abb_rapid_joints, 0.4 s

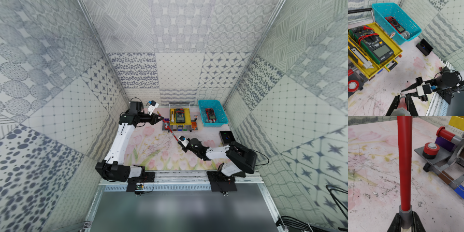R joints 52 88 24 39 -2 -8, 244 7 91, 54 73 -42, 82 -56 9, 13. L joints -7 77 88 -55 51 8, 309 141 347, 34 -83 -45, -70 -54 47, 10. Camera -113 57 887, 63 -1 -77, -1 -100 0
T_ROB_R: MoveAbsJ [51.6,87.7,24.4,39.3,-1.9,-7.5], vmax, fine, tool0;
T_ROB_R: g_MoveTo 13.4;
T_ROB_L: MoveAbsJ [-7.4,77.3,87.5,-55.1,50.5,8.4], vmax, fine, tool0;
T_ROB_L: g_MoveTo 9.9;

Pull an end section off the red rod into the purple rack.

T_ROB_R: MoveAbsJ [51.7,87.8,24.3,39.7,-1.4,-7.3], vmax, fine, tool0;
T_ROB_R: g_MoveTo 36.0;
T_ROB_L: MoveAbsJ [-7.3,77.3,87.5,-55.3,50.6,8.5], vmax, fine, tool0;
T_ROB_L: g_MoveTo 0.0;
